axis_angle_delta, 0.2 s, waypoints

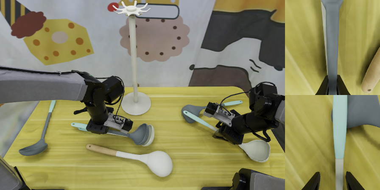R 212 -315 45, 29 29 -91, 82 -56 8, 45. L 230 119 29, 1 2 -100, -98 21 -1, 13. Camera -55 -26 552, 67 -1 -75, -1 -100 0

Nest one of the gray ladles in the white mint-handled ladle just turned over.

right position: 1.4 0.3 -1.1; rotation: -0.37 -0.92 0.15 2.2; gripper: 4.4
left position: 0.2 -0.7 -0.1; rotation: 0.06 -0.41 0.91 1.1; gripper: 0.0
